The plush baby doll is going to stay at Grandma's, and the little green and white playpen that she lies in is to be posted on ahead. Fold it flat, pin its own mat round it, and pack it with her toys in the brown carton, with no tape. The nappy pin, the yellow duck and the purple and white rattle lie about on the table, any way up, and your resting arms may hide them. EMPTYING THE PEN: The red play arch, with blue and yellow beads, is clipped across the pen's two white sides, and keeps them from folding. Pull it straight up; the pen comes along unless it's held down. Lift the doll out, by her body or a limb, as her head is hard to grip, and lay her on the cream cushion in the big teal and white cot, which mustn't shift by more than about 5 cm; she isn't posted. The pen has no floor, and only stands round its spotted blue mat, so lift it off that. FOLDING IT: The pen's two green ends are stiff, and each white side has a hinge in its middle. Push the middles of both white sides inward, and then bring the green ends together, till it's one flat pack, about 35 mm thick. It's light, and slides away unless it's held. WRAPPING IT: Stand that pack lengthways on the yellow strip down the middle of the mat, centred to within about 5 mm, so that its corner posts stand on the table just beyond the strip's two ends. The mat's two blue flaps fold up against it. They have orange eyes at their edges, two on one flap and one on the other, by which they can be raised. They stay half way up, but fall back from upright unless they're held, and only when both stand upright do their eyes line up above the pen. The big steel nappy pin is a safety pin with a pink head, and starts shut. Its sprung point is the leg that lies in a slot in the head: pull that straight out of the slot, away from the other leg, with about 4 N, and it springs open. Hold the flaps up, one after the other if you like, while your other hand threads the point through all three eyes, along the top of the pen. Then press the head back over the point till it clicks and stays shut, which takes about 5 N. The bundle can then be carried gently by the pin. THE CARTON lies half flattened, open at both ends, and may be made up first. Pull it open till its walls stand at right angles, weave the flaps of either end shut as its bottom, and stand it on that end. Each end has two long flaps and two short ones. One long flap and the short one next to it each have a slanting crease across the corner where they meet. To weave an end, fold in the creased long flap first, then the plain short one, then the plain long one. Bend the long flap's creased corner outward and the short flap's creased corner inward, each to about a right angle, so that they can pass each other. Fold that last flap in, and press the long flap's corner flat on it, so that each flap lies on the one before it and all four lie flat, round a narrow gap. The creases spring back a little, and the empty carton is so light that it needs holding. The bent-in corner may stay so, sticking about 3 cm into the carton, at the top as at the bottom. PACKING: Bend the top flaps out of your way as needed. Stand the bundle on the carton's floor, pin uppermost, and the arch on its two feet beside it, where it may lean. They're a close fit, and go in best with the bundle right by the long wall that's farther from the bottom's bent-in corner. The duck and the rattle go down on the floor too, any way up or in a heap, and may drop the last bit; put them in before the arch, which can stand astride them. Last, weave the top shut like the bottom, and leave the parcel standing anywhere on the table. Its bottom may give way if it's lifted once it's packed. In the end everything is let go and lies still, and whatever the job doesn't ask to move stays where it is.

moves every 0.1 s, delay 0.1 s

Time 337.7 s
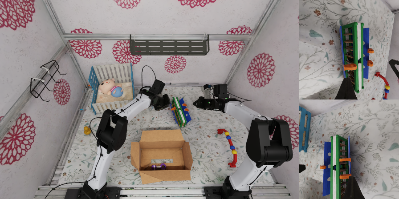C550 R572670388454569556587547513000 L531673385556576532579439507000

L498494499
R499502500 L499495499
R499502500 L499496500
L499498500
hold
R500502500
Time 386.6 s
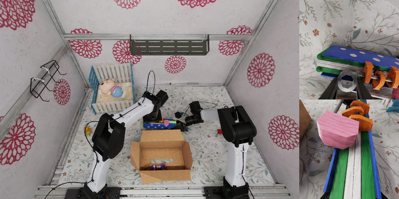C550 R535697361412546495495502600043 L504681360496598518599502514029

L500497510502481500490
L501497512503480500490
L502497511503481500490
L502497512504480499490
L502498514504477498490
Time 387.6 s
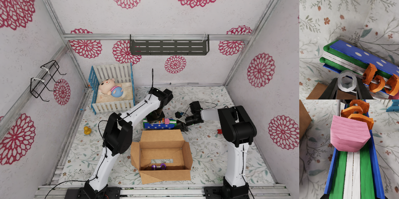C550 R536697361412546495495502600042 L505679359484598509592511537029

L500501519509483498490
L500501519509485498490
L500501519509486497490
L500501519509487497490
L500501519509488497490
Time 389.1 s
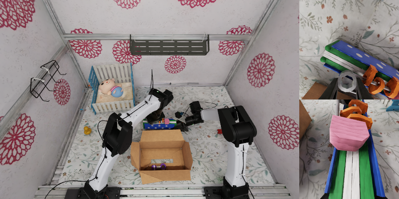C550 R536697361412546495496503600042 L504680358484598511590510543029

L500499506506499495490
L500498506504498496490
L500498506504498497490
L501498506503498497490
L500498506503498497490
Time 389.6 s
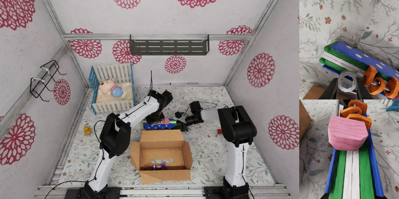C550 R536697361412546495496503600042 L504680358486598513590507542029

L500498506503498497490
L500498506503498497490
L500498506503498497490
L500498506503498497490
L501498506503498497490
L501498506503498498490
L501498506503498498490
L501497506503498498490
L501497506503498498490
L501498506503498498490
L501498506503498498490
L501498506502498498490
L501497506502498498490
L501497506502498498490
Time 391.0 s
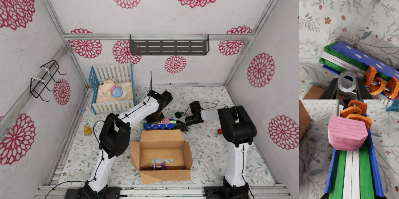C550 R536697361412546495496503600042 L504680358487598514590506542029

L501497506502498498490
L501497506502498498490
L501497506502498498490
L501497506502498498490
L501497506502498498490
L501497505502498498490
R500501500501499499525 L501497505502498498514
R500501501501499499525 L501498505502498498509
R500499500501499500518 L500498503502499499508
R498496500 L501500494499503501500
R498496500 L501492485496505504500
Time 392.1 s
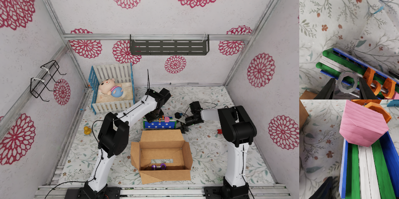C550 R537698361413550496496501600065 L504680363490598519588499548038

R498495500499499503500 L501484482495505504500
R498484500499501498500 L501476480495506504500
R498473500499503494500 L499475476494506505500
R498461499499505490500 L490479468491508508500
R498452500499507488500 L484480463489510510500
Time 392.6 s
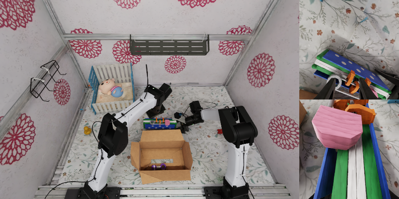C550 R537698361417555497498502600065 L507672367495597525587492549038

R491447500501505489500 L472480459488516512500
R485448501501504489500 L462478458487522512500
R476454503500503489500 L452479457487528513500
R471458503500502489500 L445484457486530514500
R475465501500501493500 L454493462486526513500
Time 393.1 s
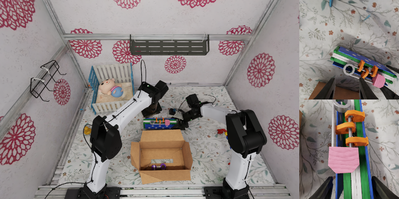C550 R535688361432573501504502600065 L500663361494597524593496538038

R475466500500501493500 L458495463486528513500
R474467500499501492500 L459496461485530513500
R476468502500501495500 L463499462485527512500
R471470500499500494500 L459494462486528512500
R472478497496500492500 L457493461486529512500
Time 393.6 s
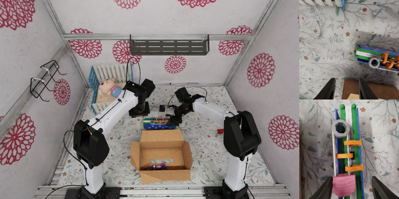C550 R527680362444583503505499600065 L487659357493597522598503518038

R476482498496500493500 L463496462485526512500
R481485496497500498500 L460498464485528511500
R491489494496500501500 L457502465484530512500
R493489496497500504500 L462506466484527511500
R491488499498500506500 L460506469485528510500
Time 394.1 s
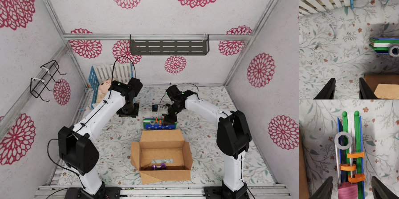C550 R522678361457590502505500600065 L472655354491597520599510495038

R489486501499499507500 L460507470485530510500
R488486501499499508500 L465509471485527509500
R488486501499499508500 L464510476486527508500
R487485501500499508500 L464513480486529508500
R487485501500499508500 L466515480486527507500
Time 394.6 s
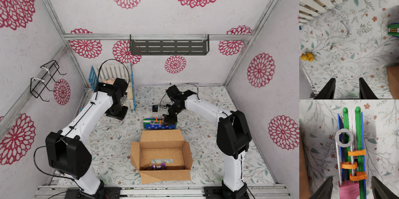C550 R522678360458591501505501600065 L457656352488598517595516474038

R487485501500498508500 L464515481486529507500
R487485501500498508500 L465515482487530507500
R487485501500498508500 L469514482487529506500
R487485501500498508500 L468514482487529506500
R487485501500498509500 L467515483487531506500
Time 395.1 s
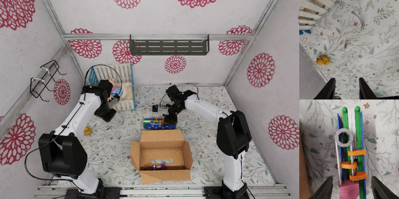C550 R522678361458591501506501600065 L441661353485598515586520454038

R487485502500498509500 L470514482487529505500
R487486501500498508500 L469515483486529505500
R487486501500498508500 L469515484486530505500
R487486500499498508500 L473517484486528505500
R488487500499498508500 L472521483484529505500
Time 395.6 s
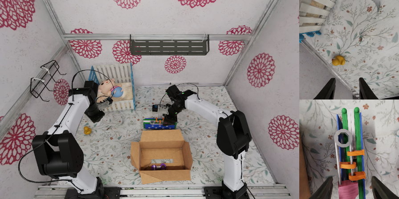C550 R522678361458591502506501600065 L425663355483597517573524436038

R488487500499498508500 L472524484483529504500
R488488499499498508500 L477525484483527503500
R488489499499498508500 L482530483484523502500
R488489499499498508500 L490530483485520501500
R488489499499498508500 L494530482485517500500
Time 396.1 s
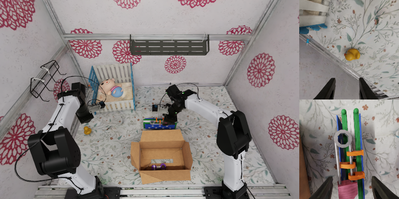C550 R522677361458591502506500600065 L411667356479596517557526422038

R488489499499498508500 L499527483486514499500
R488489499499498508500 L502526482487511498500
R489489500499498507500 L505525481487510497500
R491490500500499506500 L505525480487509497500
R494494500500499504500 L506525480486508497500
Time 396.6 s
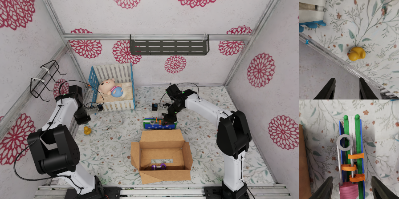C550 R520676361454589501505501600065 L406671356478596517552527419038

R497498499 L507526480486508497500
R497498499 L507526480486508497500
R498498500 L507525479486508496500
R498498500 L508522478487507496500
R498498500 L511520478487507496500
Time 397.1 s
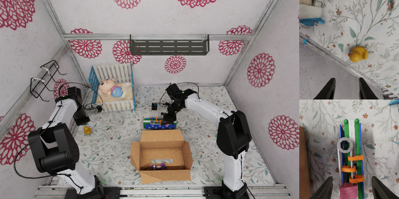C550 R520675361453588501504501600065 L404674356477596517551526418038

R498498500 L513519478487508496500
R498498500 L514517479487508496500
R498499500 L514516479487508496500
L514516478487508496500
L515516478486507496500
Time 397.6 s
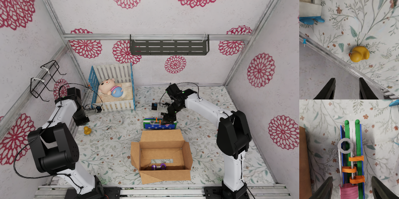C550 R519675361452588500504502600065 L403675356477596517551527418038

L515516478486507496500
L515516478486507496500
L515516478486507496500
L514516478486508496500
L514516478486508496500
L515516478486508496500
L515516478486507496500
L514516478486507496500
L514516478486507496500
L515516478486507496500
L515516478486507496500
L515516478486507496500
L515516478486507496500
L514516478486507496500
L513515478487507496500
L512512480489505496500
L511509483491504497500
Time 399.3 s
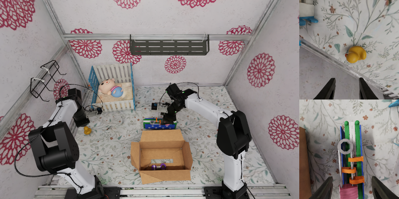C550 R519675361452588501504502600065 L404676355478597514550523416038

L510508484492504497500
L510508485492504497500
L510507485492504497500
L510506486492503497500
L510506486492503497500
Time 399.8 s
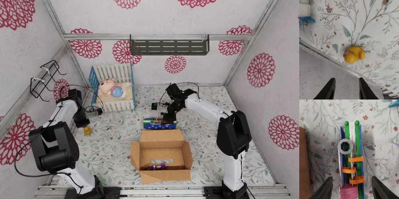C550 R519675361452588501504502600065 L404677354478597513549522416038

L510506486492503497500
R498504500 L508512488491510497540
R496508501 L507519490489516497540
R494512501 L505524493488521497524
R494516500 L504527495488523496500
R493518499 L503525496490520497500
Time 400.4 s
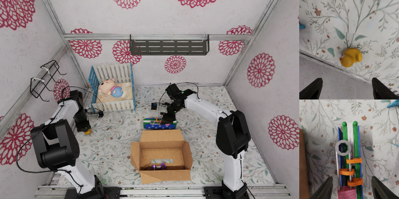C550 R518676362451587501505501600065 L404682354480598508538515409079

R493519497 L502521497492517497500
R493521496 L501519497495512497500
R494522496498499499500 L501518495496508497500
R494522496 L501519494497504497500
R494522496 L501520494497503497500
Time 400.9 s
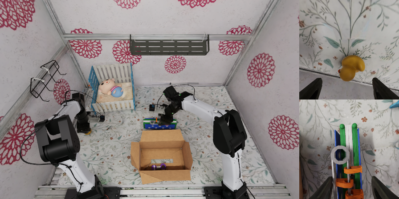C550 R515680363451587502504501600065 L404689355482598506524510403079

R496517495 L501519494497502497500
R498512495 L501517494497502498500
R500508495 L501515494497501498500
R501508495 L502514494497501498500
R501508494 L502514493496501497500
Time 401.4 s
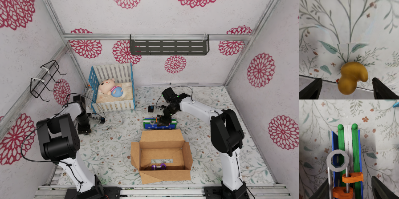C550 R514683363451587501504501600065 L403694355482598506523510403079

R501508494 L502515492496501497500
R501508494 L502513491496501497500
R501508494 L503510491496501497500
R501507494 L503507491496501497500
R501506495 L504506491496501497500
